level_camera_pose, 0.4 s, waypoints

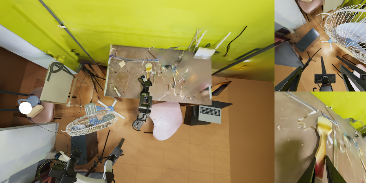R 110 1224 354, 19 52 83, 87 -49 11, 24. L -485 946 -316, -36 90 26, 58 0 81, 93. Camera 1254, 0 98 17, 100 0 0
R528806338519552583587451511024 L379736171464590526558500581093

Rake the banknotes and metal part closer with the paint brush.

R527806338518553583587452512019
